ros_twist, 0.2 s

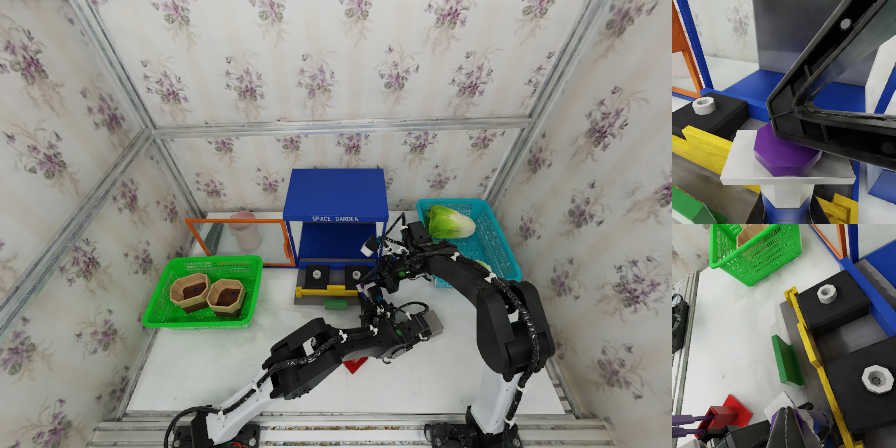R 354 -69 138, -1 84 -54, 87 -26 -42, 0. L 346 -64 68, 91 37 -17, 38 -93 0, 22. Camera -60 -4 860, 66 2 -75, 0 -100 -3

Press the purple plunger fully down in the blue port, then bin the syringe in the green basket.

right_twist: {linear: {x: -0.005, y: -0.089, z: 0.074}, angular: {x: -0.02, y: 0.02, z: 0.01}}
right_gripper: {position: 0.000}
left_twist: {linear: {x: 0.000, y: 0.000, z: 0.000}, angular: {x: 0.00, y: 0.00, z: 0.00}}
left_gripper: {position: 0.012}
